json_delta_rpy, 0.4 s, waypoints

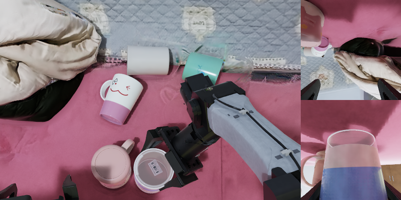R 217 -21 93, -45 60 -66, -82 -58 3, 84. L 150 170 212, 68 23 -70, -27 96 5, 92. Camera 108 -23 744, 38 4 -92, 9 -100 0

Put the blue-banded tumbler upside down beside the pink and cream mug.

{"right": {"position": {"x": 0.4, "y": -0.8, "z": -1.5}, "rotation": {"roll": 0.0, "pitch": -0.6, "yaw": 0.0}, "grip": 1.00}, "left": {"position": {"x": -0.2, "y": -0.2, "z": -0.2}}}
